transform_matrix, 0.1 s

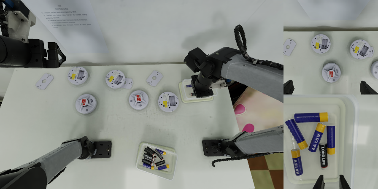R 245 -195 66, -4 -17 -98, -100 -8 6, 22. L 275 352 307, 49 2 -87, 0 -100 -2, 93. Camera 43 73 624, 33 -1 -94, -2 -100 0
right matrix: 0.089 -0.995 -0.042 0.245 -0.981 -0.080 -0.175 -0.195 0.170 0.056 -0.984 0.066; gripper: 0.022
left matrix: 0.874 0.000 0.487 0.275 -0.010 -1.000 0.018 0.352 0.486 -0.020 -0.873 0.307; gripper: 0.093

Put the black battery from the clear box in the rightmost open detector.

right matrix: 0.091 -0.996 0.004 0.256 -0.984 -0.090 -0.156 -0.195 0.155 0.010 -0.988 0.047
